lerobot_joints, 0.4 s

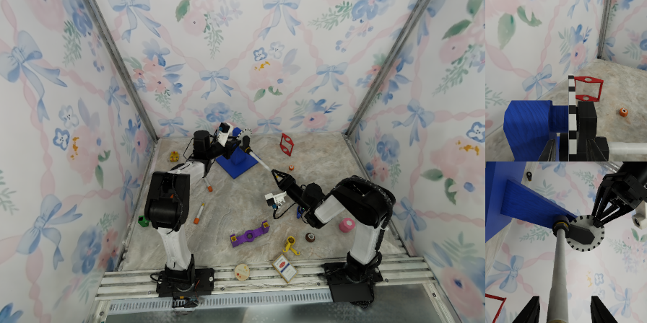R joints 33 111 27 87 -5 -114, 364 -54 151, 79 61 6, -29 29 91, 41. L joints -10 109 69 27 40 8, 502 107 220, 61 -77 -17, -78 -62 2, 24. Camera -123 113 859, 62 -3 -78, -5 -100 1
{"right_j1.pos": 32.8, "right_j2.pos": 110.7, "right_j3.pos": 27.2, "right_j4.pos": 86.7, "right_j5.pos": -4.7, "right_j6.pos": -114.3, "right_grip.pos": 44, "left_j1.pos": -9.5, "left_j2.pos": 109.1, "left_j3.pos": 68.5, "left_j4.pos": 27.2, "left_j5.pos": 40.3, "left_j6.pos": 8.1, "left_grip.pos": 26}

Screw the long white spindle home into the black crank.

{"right_j1.pos": 32.8, "right_j2.pos": 110.6, "right_j3.pos": 27.2, "right_j4.pos": 84.7, "right_j5.pos": -4.7, "right_j6.pos": -114.4, "right_grip.pos": 46, "left_j1.pos": -9.5, "left_j2.pos": 109.1, "left_j3.pos": 68.5, "left_j4.pos": 27.2, "left_j5.pos": 40.3, "left_j6.pos": 8.1, "left_grip.pos": 26}
